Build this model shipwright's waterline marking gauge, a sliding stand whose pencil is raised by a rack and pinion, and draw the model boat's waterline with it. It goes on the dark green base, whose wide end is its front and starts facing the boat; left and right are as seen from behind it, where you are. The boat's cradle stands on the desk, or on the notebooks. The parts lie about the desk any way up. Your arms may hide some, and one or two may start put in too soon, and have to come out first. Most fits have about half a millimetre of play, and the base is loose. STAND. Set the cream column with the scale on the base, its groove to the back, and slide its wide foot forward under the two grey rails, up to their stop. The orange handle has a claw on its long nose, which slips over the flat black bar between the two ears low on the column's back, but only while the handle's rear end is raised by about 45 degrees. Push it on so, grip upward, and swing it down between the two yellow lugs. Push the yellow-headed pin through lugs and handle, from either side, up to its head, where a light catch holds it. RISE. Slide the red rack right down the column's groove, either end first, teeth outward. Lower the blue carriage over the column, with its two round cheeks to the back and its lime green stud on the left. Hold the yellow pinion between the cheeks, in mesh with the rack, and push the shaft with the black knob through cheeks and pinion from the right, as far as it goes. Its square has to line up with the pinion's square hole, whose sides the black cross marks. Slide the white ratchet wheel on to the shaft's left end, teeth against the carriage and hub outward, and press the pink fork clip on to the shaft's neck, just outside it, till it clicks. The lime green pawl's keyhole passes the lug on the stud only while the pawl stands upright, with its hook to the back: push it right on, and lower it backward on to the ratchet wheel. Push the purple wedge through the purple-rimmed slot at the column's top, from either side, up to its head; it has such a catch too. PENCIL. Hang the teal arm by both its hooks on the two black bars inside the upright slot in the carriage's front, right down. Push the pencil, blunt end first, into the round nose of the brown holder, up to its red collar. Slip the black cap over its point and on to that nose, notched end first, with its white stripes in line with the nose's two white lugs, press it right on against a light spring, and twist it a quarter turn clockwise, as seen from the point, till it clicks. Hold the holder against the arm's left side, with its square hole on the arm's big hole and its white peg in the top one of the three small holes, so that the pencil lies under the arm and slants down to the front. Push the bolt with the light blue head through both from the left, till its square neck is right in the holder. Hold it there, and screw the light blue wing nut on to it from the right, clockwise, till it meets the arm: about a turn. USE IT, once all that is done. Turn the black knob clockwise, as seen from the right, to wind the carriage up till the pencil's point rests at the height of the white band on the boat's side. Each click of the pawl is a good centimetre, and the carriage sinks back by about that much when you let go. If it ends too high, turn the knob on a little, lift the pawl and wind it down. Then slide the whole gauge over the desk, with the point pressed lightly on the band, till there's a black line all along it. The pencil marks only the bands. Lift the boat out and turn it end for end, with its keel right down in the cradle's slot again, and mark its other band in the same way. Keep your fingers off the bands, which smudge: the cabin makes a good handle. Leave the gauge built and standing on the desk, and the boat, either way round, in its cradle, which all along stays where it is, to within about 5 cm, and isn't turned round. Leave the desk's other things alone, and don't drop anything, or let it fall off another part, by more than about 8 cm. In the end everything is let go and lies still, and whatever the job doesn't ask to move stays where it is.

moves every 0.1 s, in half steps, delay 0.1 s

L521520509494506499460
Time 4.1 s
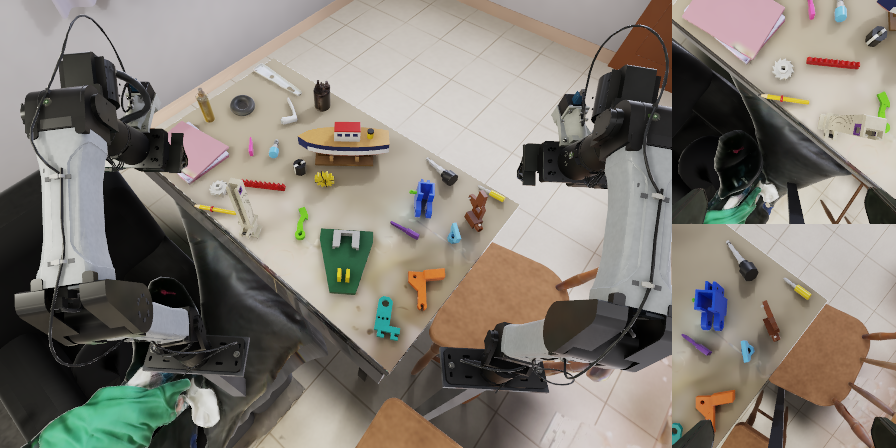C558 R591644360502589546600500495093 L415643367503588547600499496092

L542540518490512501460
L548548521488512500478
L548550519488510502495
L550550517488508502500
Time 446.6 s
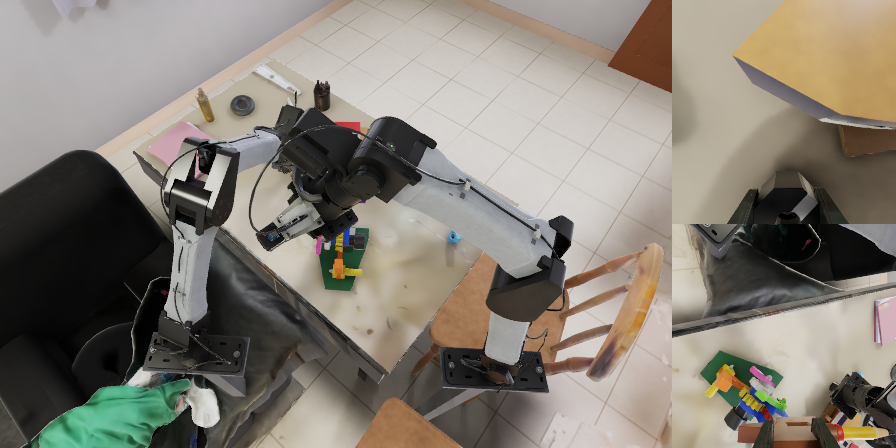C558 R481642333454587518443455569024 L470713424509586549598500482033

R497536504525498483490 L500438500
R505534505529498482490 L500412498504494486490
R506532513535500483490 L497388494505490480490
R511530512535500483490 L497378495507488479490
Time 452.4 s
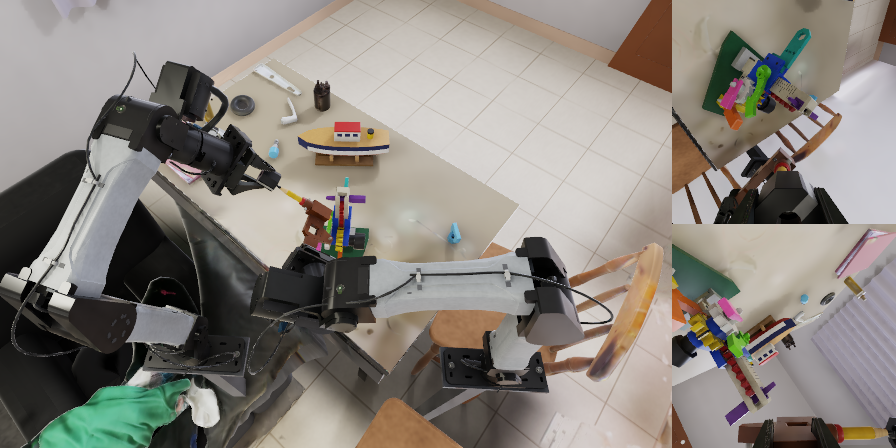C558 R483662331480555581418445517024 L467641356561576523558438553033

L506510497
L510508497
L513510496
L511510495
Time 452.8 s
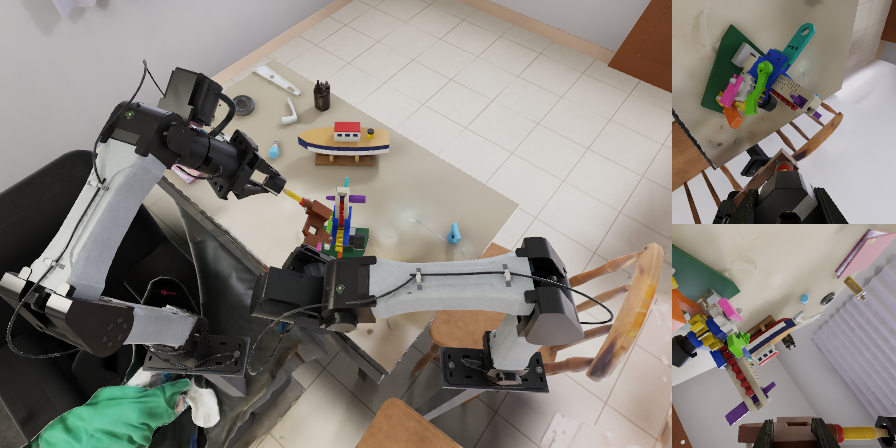C558 R483662331480555581418445517024 L469643355561576522558438553033

L509512495
L506510497
L504506499
hold
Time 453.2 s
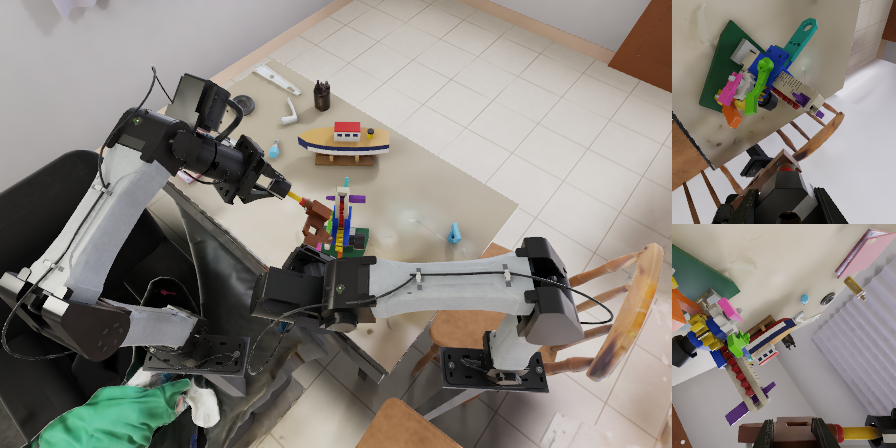C558 R483662331480555581418445517024 L471644354561576522558439554033

hold
hold
hold
L506504499
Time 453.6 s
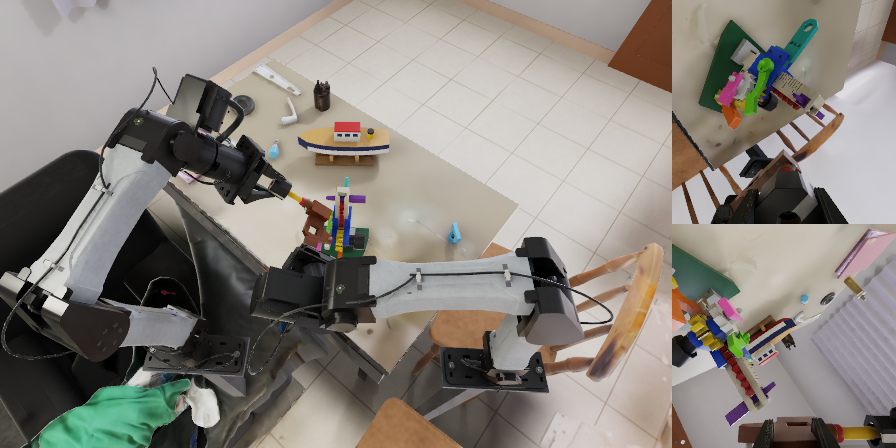C558 R483662331480555581418445517024 L471645354560576522557439554033

L513508496
L517512494
L517514494
L515514494
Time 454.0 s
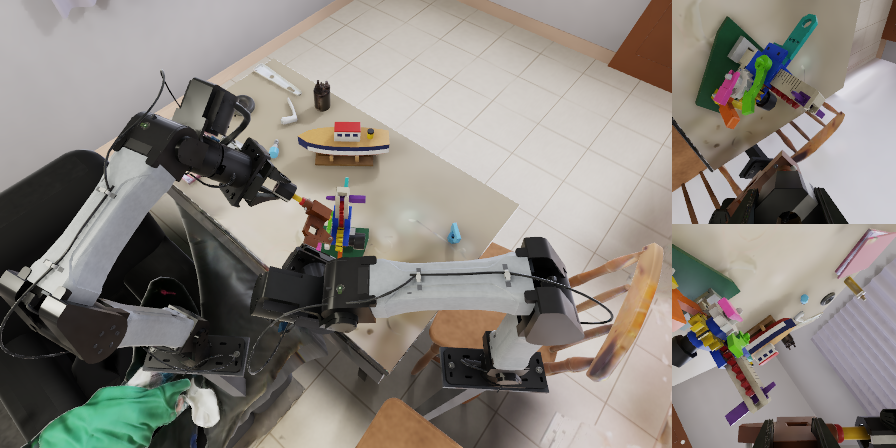C558 R483662331480555581418445517024 L474646354561576522558438553033

L513514494
L511510495
L508510497
L510510497
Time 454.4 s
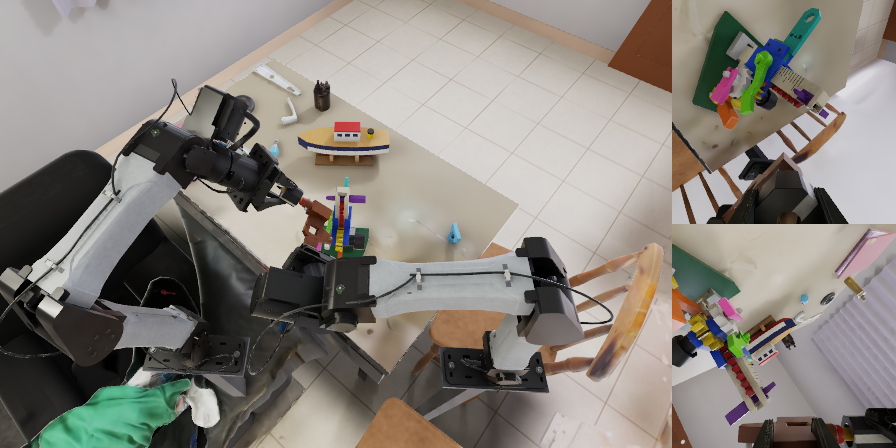C558 R483662331480555581418445517024 L476648353561576522558438554033

L510510497
L506506497
hold
hold
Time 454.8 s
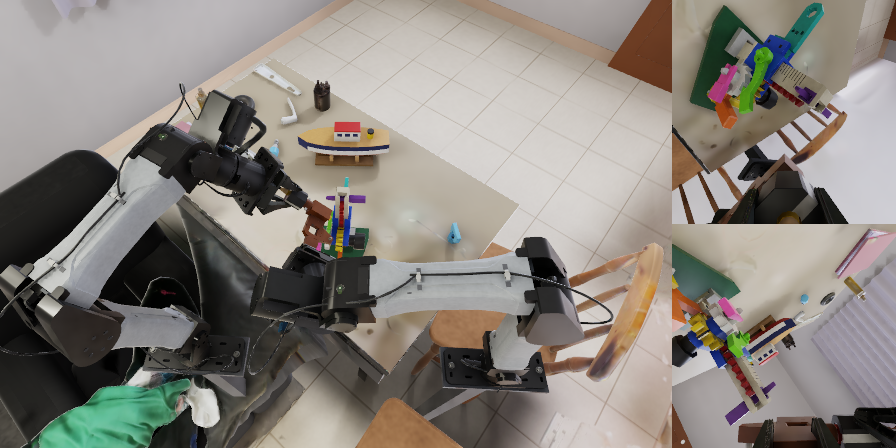C558 R483662331480555581418445517024 L478650352560577522558439554033

hold
hold
L500500500
L502502498
L504504499
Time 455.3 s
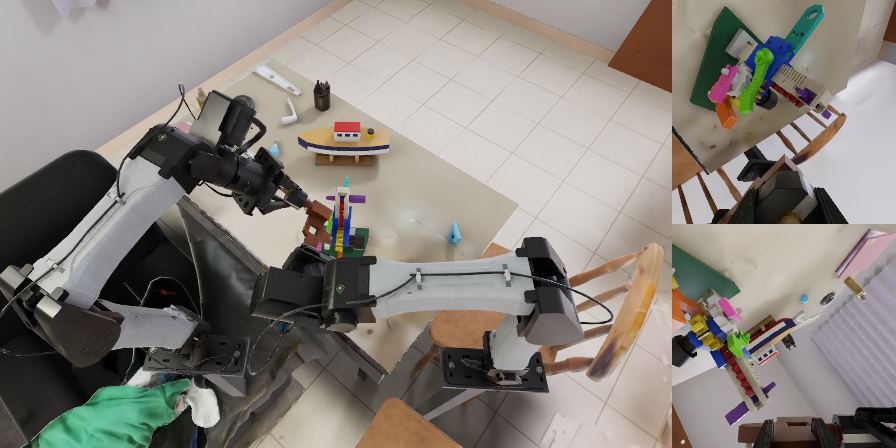C558 R483662331480555581418445517024 L478650352560577523558439554033

L506504499
R498498500 L511508495496500499490
R498496500 L511510491
R496494499502500502490 L514512490494502499490
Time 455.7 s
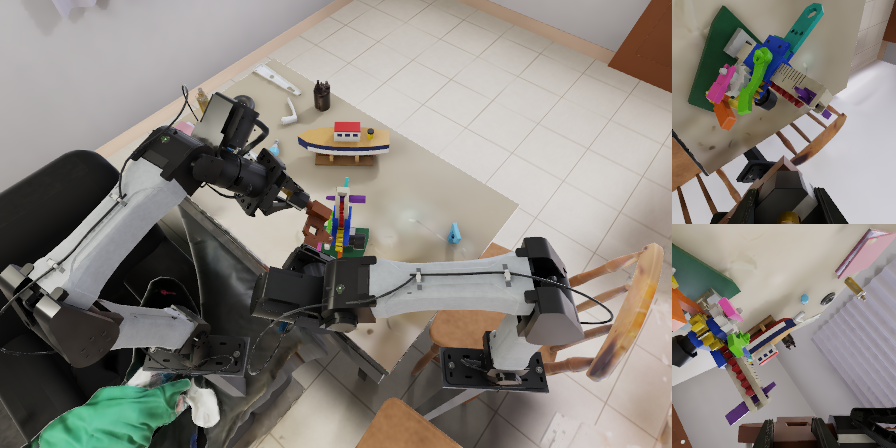C558 R484662331480555581418445517024 L479650352560577523558439554033

R492492499 L514512488492504499490
R492492501 L512510488492504499490
R494492501 L516512488494504497490
R494490503 L518514488494504497490
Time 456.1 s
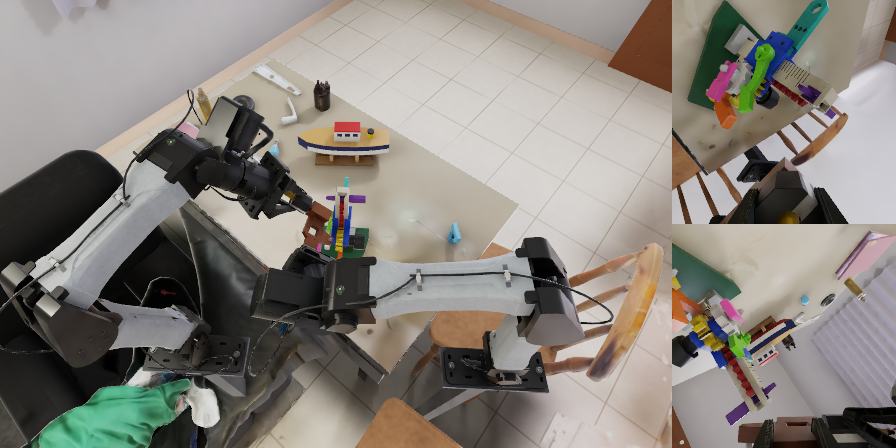C558 R483662331480555581418445516024 L480652351560577522558439555033

R494492503 L514510490494504499490
R494490503 L509506491494504499490
R494490503 L509506491494504499490
R494490503 L509504491494504499490
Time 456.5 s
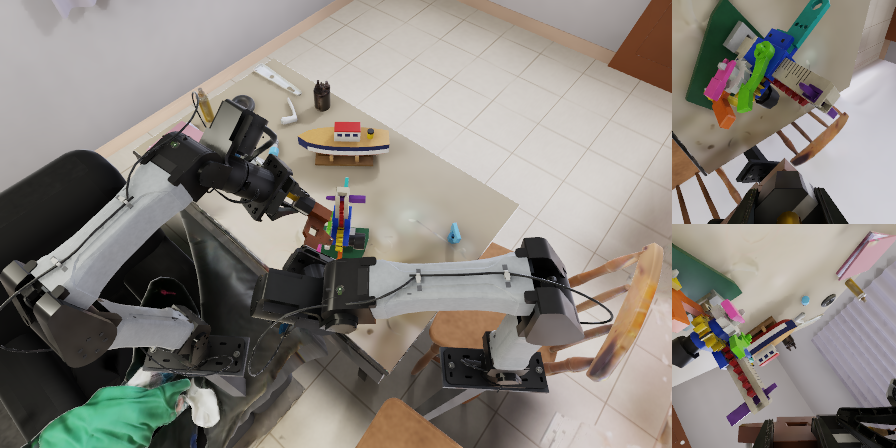C558 R483662331480555581418445517024 L481652351560577522558439555033

R494490503 L509504491494504499490
R495490503 L509504491494504497490
R496488501 L509504491494504497490
R496490501 L509504491494506497490
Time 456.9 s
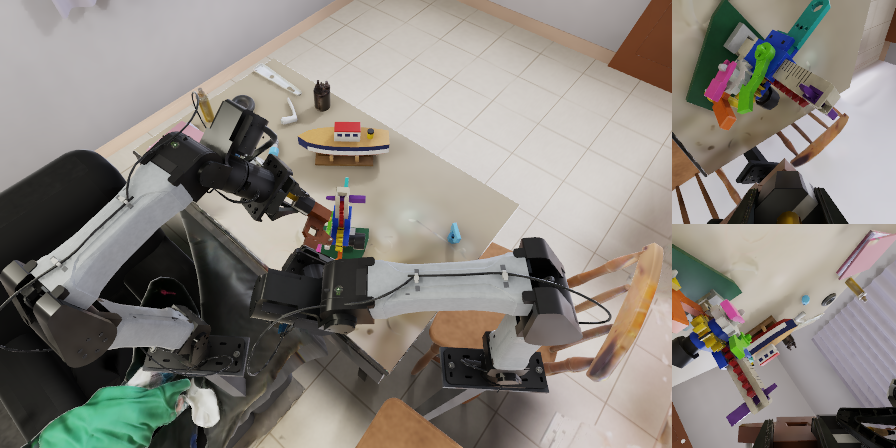C558 R483663331480555581418445517024 L481652351560577522558439555033

R496490501 L509504491494506497490
R496490501 L509504491494506497490
R498490502 L509504491496506497490
R498490502 L509504491496504497490
R498490502 L509504491494506497490
R498490502 L507506491505512495490
R497490504 L505508491515520492490
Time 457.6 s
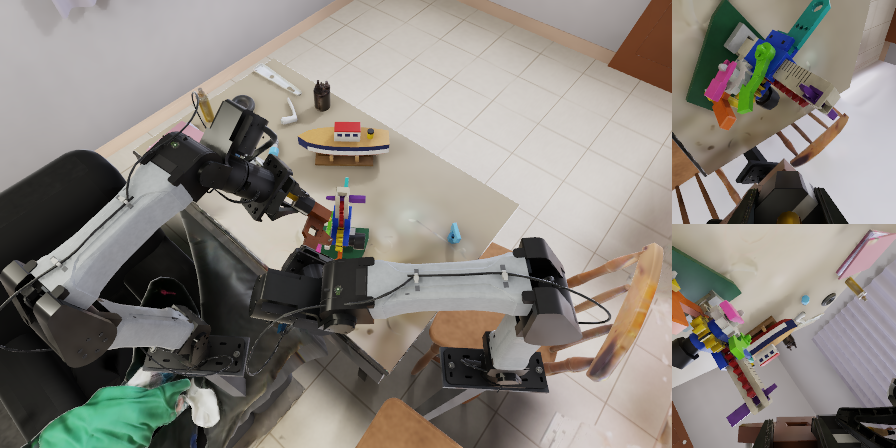C558 R483663331480555581419445517024 L481652351560577523557439555033

R497490504 L505508491526528489490
R498490502 L504508488530534490490
R498490502 L504508488534536491490
R498490502 L504510488536538491490
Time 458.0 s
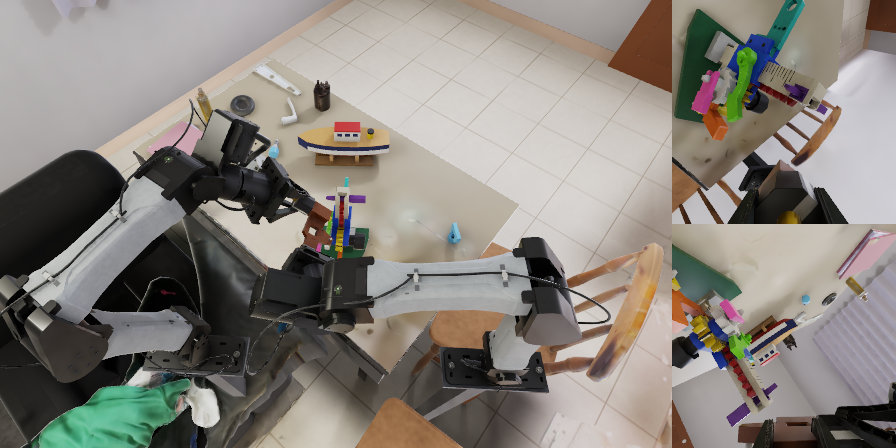C558 R483663331480555581418445517024 L481652352567568528558428537033

R498490502 L504510488536538491490
R498492502 L506512487538540491490
R498494500 L506514487537540493490
R498494500 L506514485537540493490
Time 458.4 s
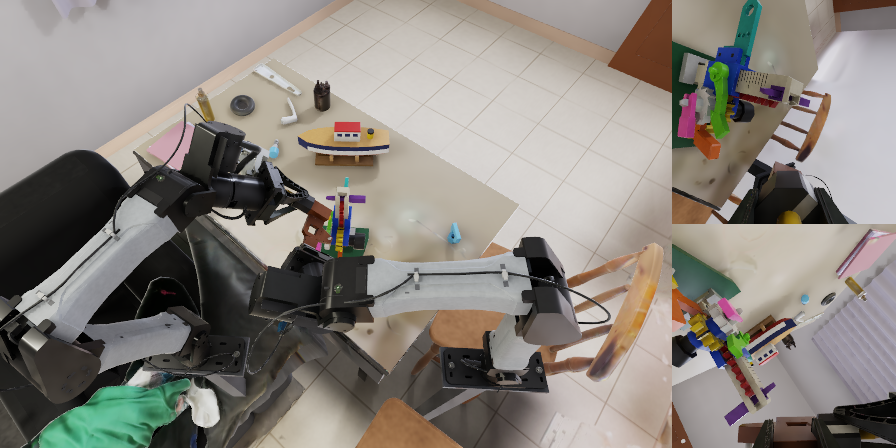C558 R483662331480555581418445517024 L481651352575557532557419511033

R500494500 L506516485537540493490
R500494498 L506516485537540493490
R500494498 L504516484537540493490
R500496498 L504516482537538493490
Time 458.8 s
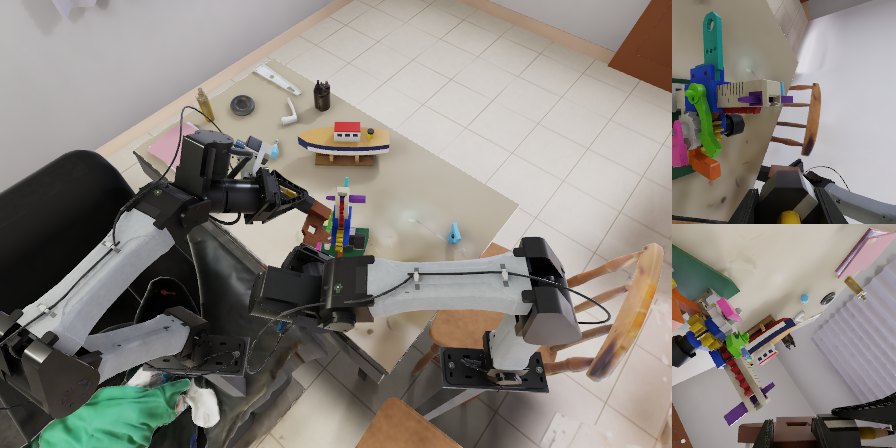C558 R483662332480554581418445517024 L481651352583546531552416485033

R500496498 L504516482540538491490
R500496498 L504516484539538493490
R500496498 L504516482539538493490
L504516482540538491490
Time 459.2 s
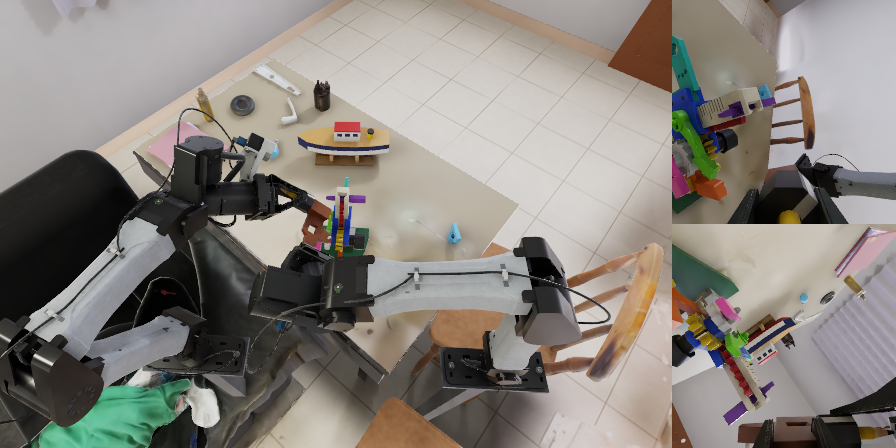C558 R483662332480554582419444517024 L481650352590534527543420459033

L504518482540538491490
L502518482539538493490
L502518484537536493490
L502518484535534493490
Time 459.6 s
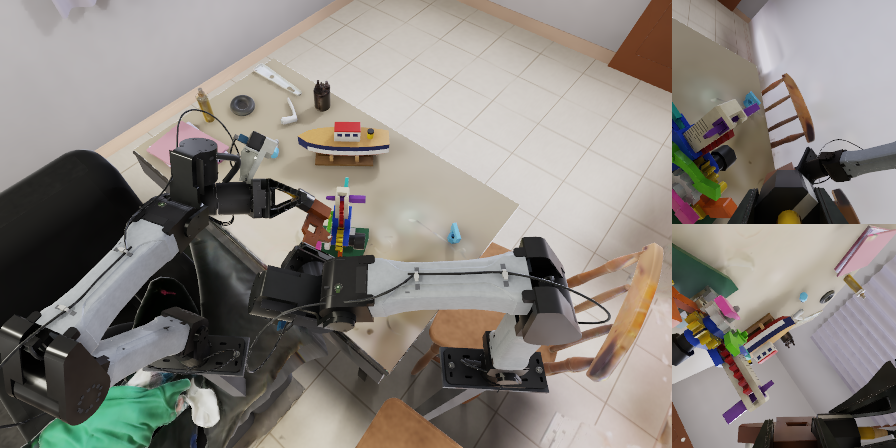C558 R483661332480554582418445517024 L482649352595524520531429437033

L502518484533532492490
L502518484531530494490
L502518486531528494490
L502518486531528494490
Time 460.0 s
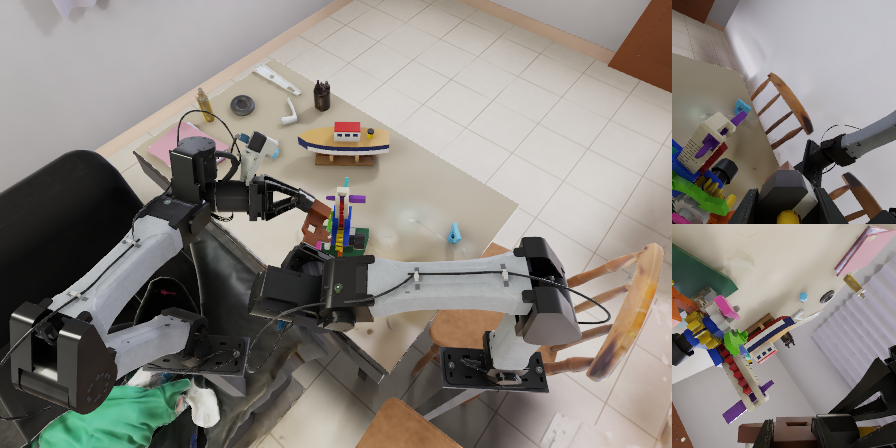C558 R483661332480554582418444517024 L482649352598517511519440422033

L502518486523520495490
L502518486514514498490
L501522490504508501490
L501522490502506500490
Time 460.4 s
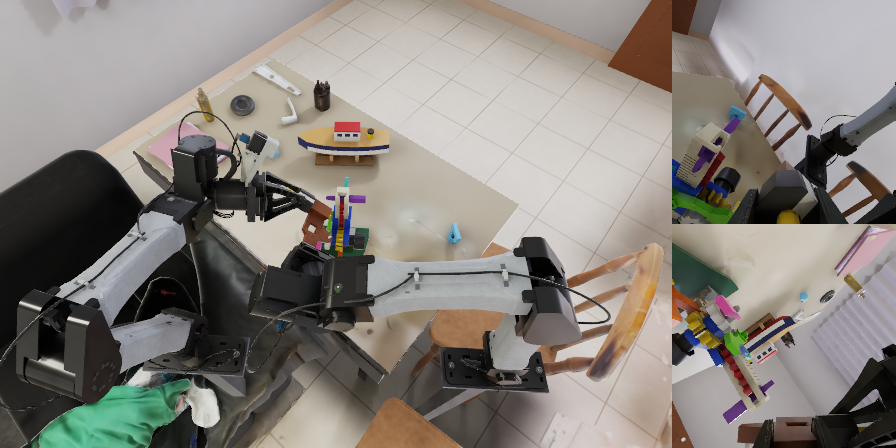C558 R483662332480554582418445517024 L482649352599514506513447416033

L501522490502506500490
L501522490502506502490
L501522490502506502490
L501522490502506502490
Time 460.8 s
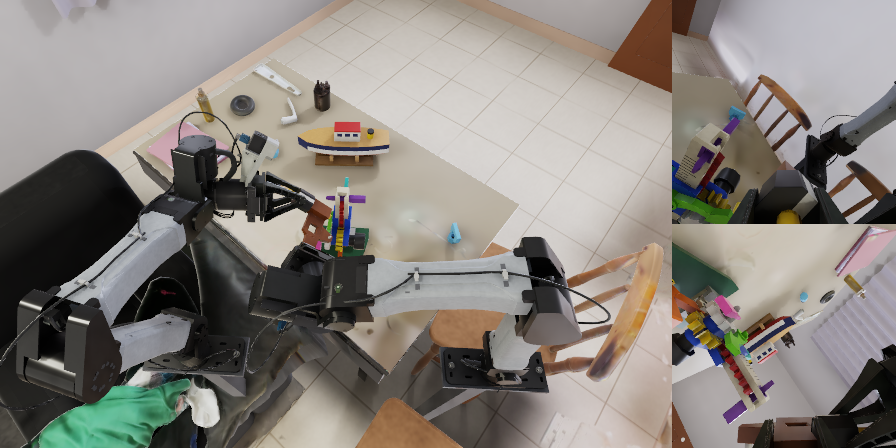C558 R483662332480554582418445517024 L482649352599514506513447416033

L501520492502506502490
L501520492502506502490
L501520492502506502490
L501518492504506501490
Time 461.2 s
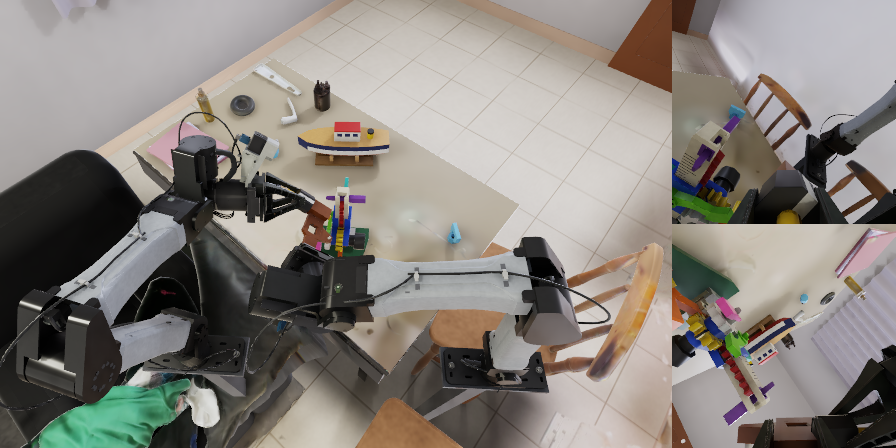C558 R483662332480555581418445517024 L482650351599514506513446417033

L501518492504506501490
L501518492502506500490
L501518492502506500490
L501518492502506502490
L501518492502506502490
L501518492504506501490
R502496500 L503516492504506501490
R502496500 L501516492504506501490
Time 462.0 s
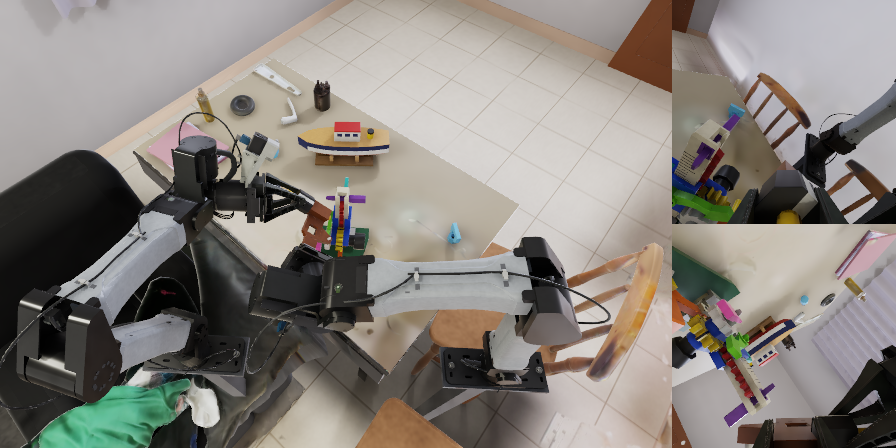C558 R483662331480555581418445517024 L482650351599514505512446417033

R502496500 L501516492
R500498500 L501508496502502500514
R500500500500500500490 L498500500500500500500
L498500500500500500496
R517528496493500489490 L495498509502494500487
R519536497493502489490 L494500517502490502508
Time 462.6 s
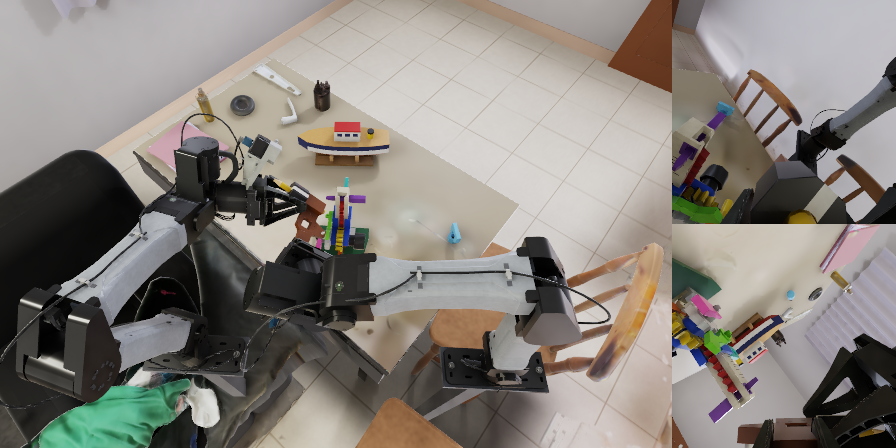C558 R480657332476551583421440514024 L483650349599513500507445417037

R519536497493502489490 L493502519502488502510
R517536496491502491490 L493502519504488503506
R513534496493500493490 L493502519504490503500
R509532495493500495490 L494502517504490503500
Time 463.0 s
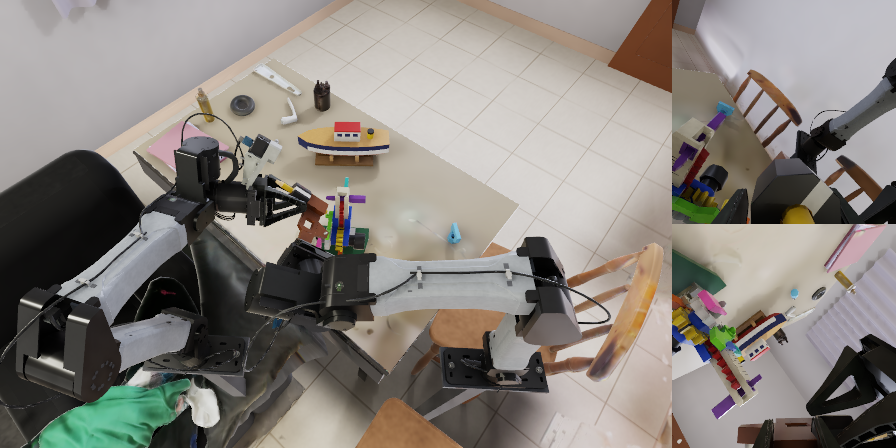C558 R482659332478552583419443515024 L483650349599513501508445417045

R506522497494500497490 L494502513504492503500
R502510498 L495500509504494503500
R502506498 L495498505
R502504500 L471494504503494494500
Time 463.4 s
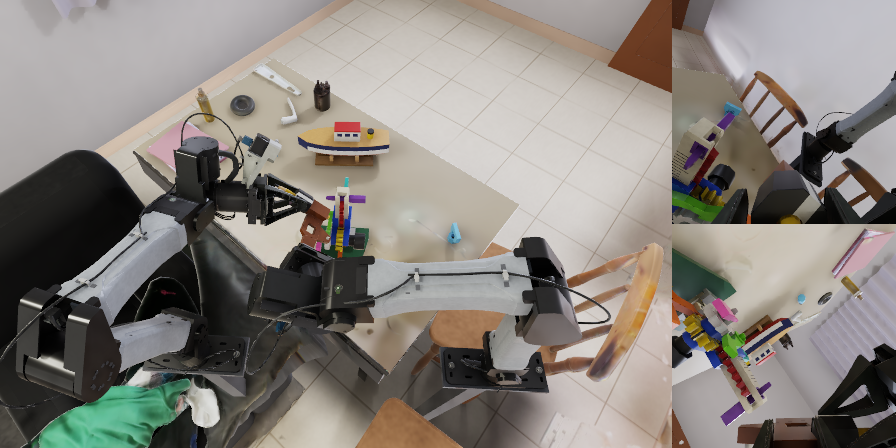C558 R482662331479554581419444516024 L482650351599515504512445418045

L447488501504492488500
L434488493502492484500
L435488487499494482500
R502496502 L448506495492492487500
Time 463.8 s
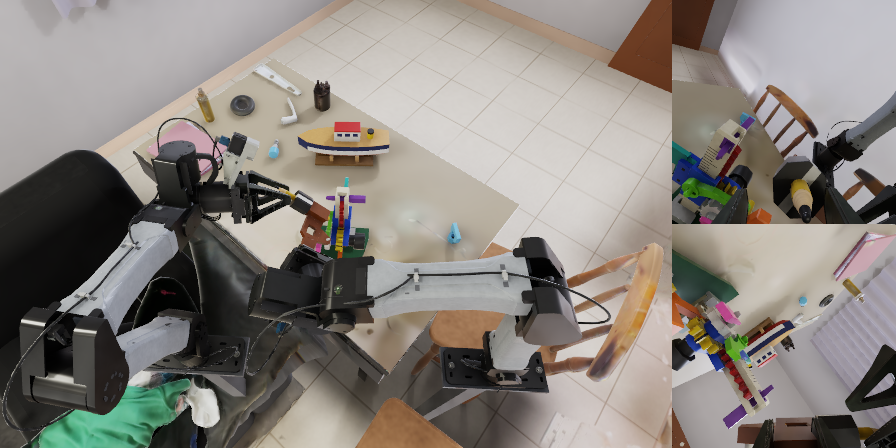C558 R482662331479555581419444516024 L472648354598507516517451414045

R502496502 L462522499481490489500
R502496502 L480546513476486499514
L492562527473478504514
L498550526481482505507
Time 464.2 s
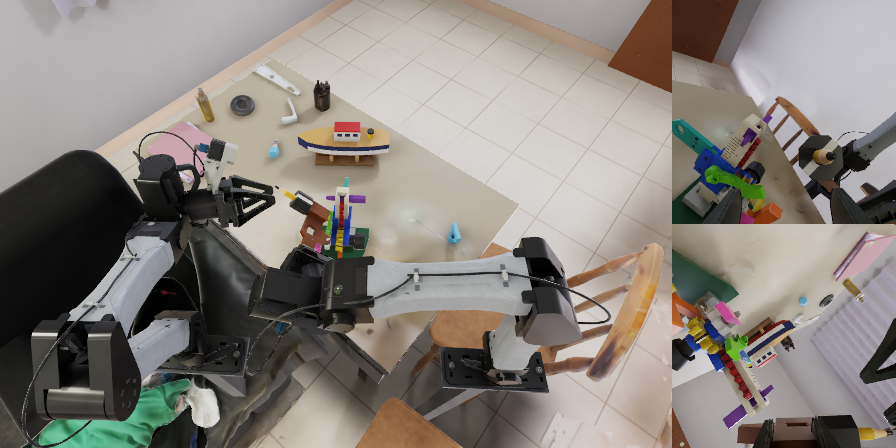C558 R482662331479555581419444516024 L467654356597507524523443421059

L496552542488476512500
L495552552492472517500
L494536572501466520500
L492512586513464524500
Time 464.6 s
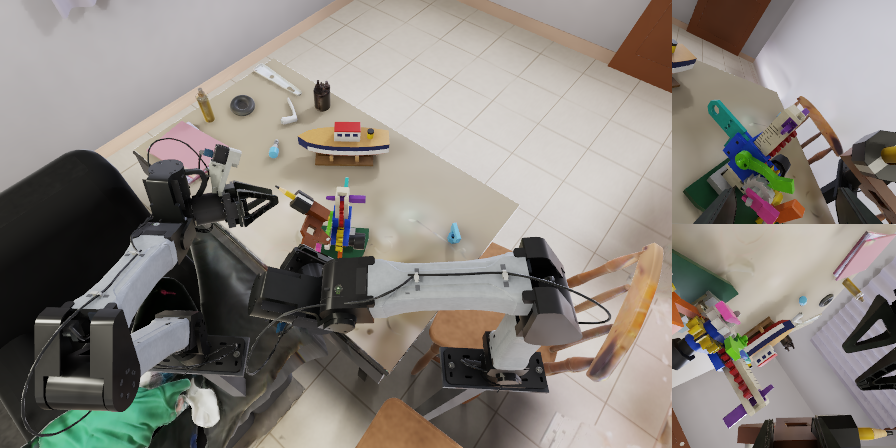C558 R482662331479555581419444516024 L466663363592516536538440430059

L495496568514472518500
L492470574522472517500
L493460582524472515500
L494458576522476513500
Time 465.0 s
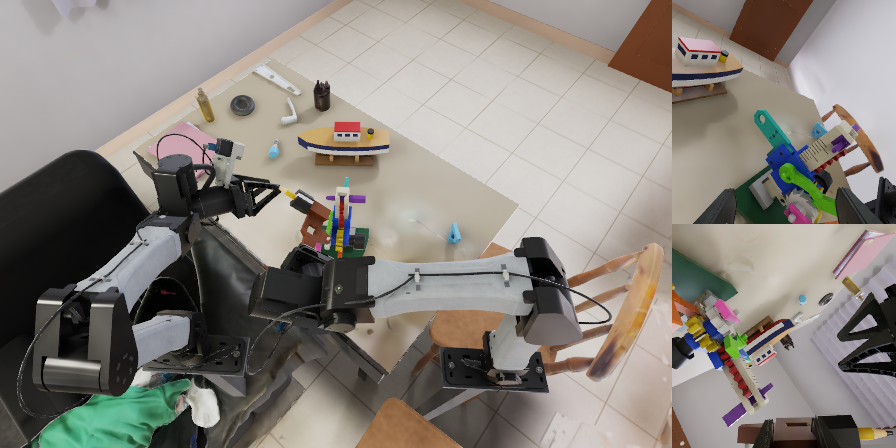C558 R482662331479554581419444516024 L464664373583522551554448434059

L491456578522474515500
L491454582524470515500
L492454572524474513500
L490454575522472513500
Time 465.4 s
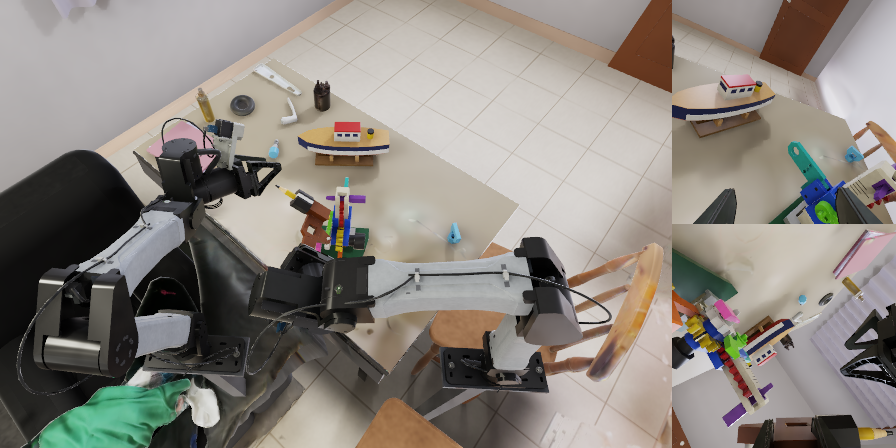C558 R482662331479554581419444516024 L463660385574522564566458438059

L487450581522468513500
L490450571521474511500
L486446573523470511500
L485444579524468513500
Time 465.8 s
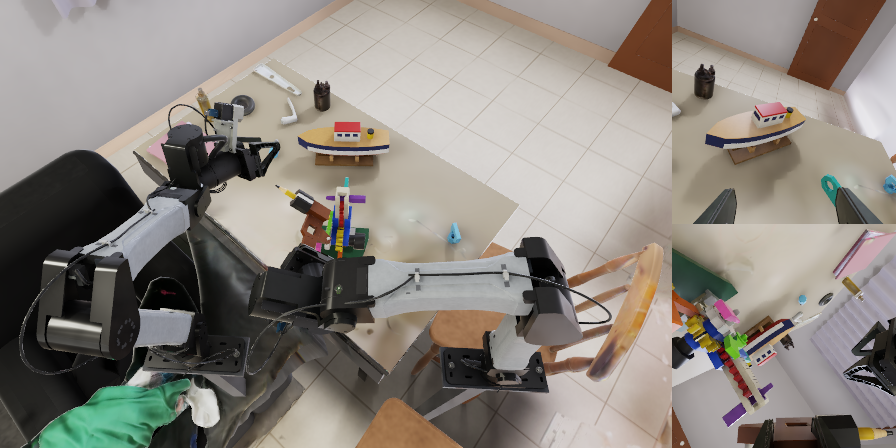C558 R482662331479554581419444516024 L461656395563521575576467445059

L489448565521472511500
L485446567521468511500
L482440572523464511500
L488446561519472509500
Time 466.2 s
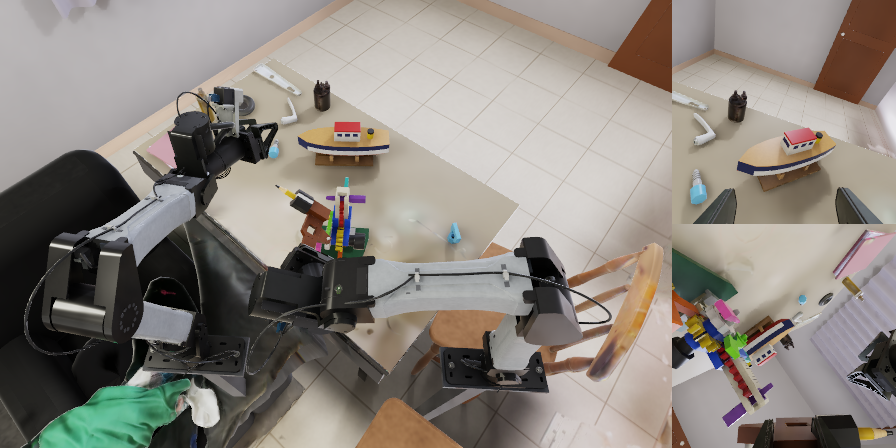C558 R482662331479554581419444516024 L458650405549517585586476455059

L484454560517470508500
L483458562519466509500
L489490567513468510500
L490524561505472511500
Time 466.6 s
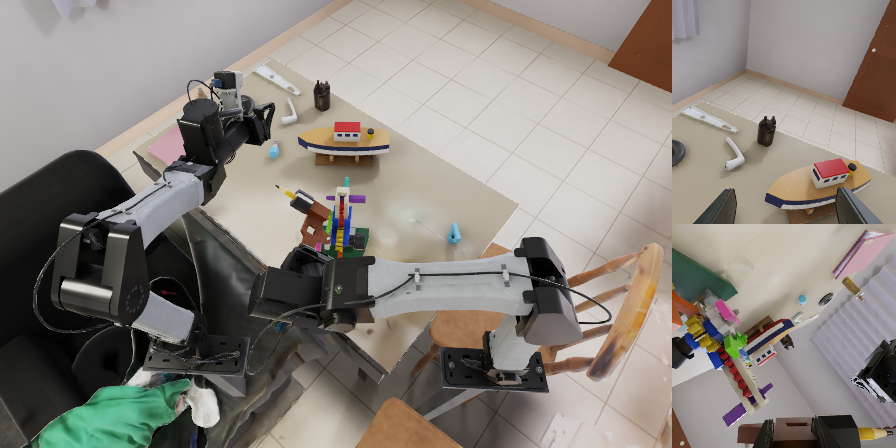C558 R482662331479554581419444516024 L456647414535513593593483467059

L492526543501480508500
L497534534497486508500
L502538529499488508500
L506556529495490507500
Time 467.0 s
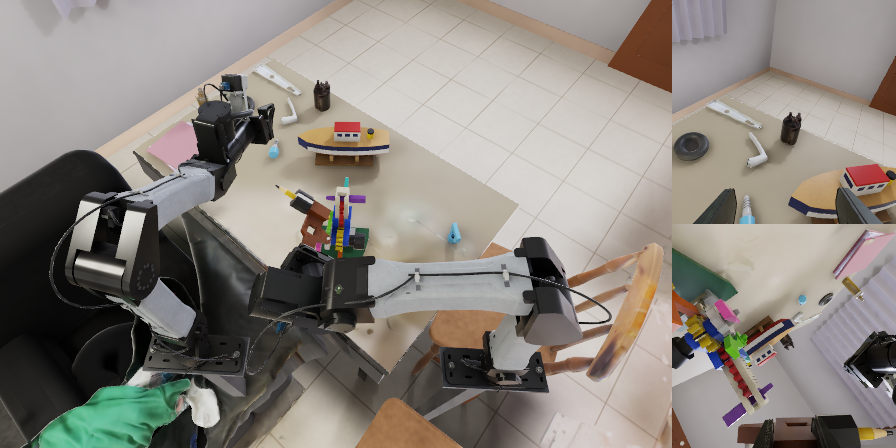C558 R482662331479554581419444516024 L454656420525517595596486477059

L507574525491490509500
L503584519489492509500
L502590514488492511500
L501600508484492510500
